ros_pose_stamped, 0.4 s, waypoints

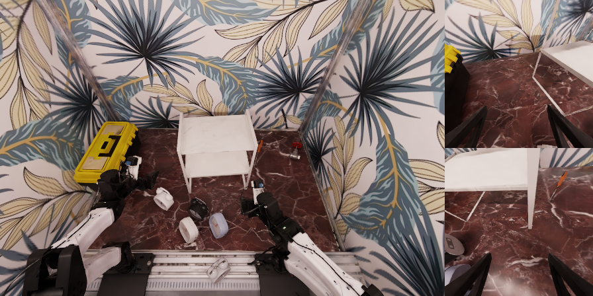R 233 -196 114, 75 29 -60, 25 -96 -15, 86. L 341 264 162, 86 -35 -36, -36 -93 5, 91. Camera -104 -67 889, 62 -1 -78, 0 -100 1
right_pose: {position: {x: 0.2328, y: -0.1961, z: 0.1142}, orientation: {x: -0.891, y: -0.082, z: -0.431, w: 0.122}}
right_gripper: {position: 0.0861}
left_pose: {position: {x: 0.3409, y: 0.2636, z: 0.1619}, orientation: {x: 0.814, y: -0.137, z: 0.551, w: 0.125}}
left_gripper: {position: 0.0906}

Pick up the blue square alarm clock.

right_pose: {position: {x: 0.1577, y: -0.1435, z: 0.1266}, orientation: {x: -0.912, y: -0.113, z: -0.350, w: 0.179}}
right_gripper: {position: 0.0846}
left_pose: {position: {x: 0.2966, y: 0.2189, z: 0.1871}, orientation: {x: 0.784, y: -0.261, z: 0.509, w: 0.242}}
